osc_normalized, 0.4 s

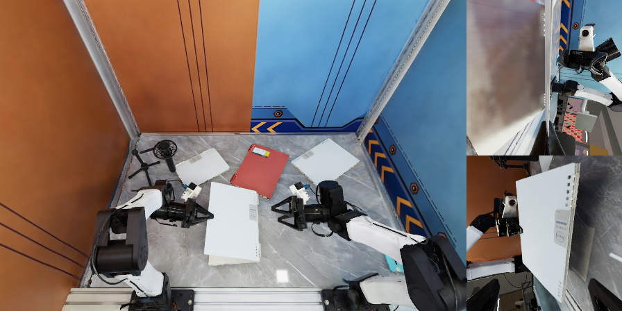R 242 -76 138, 14 93 -34, 0 -35 -94, 94. L 240 160 129, 1 -95 -32, -1 -32 95, 2. Camera -111 77 890, 63 0 -77, 0 -100 0

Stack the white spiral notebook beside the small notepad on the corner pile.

[-0.067, 0.122, 0.007, 0.015, -0.014, 0.076, -1.00, 0.002, -0.001, -0.001, 0.009, 0.000, 0.002, 1.00]
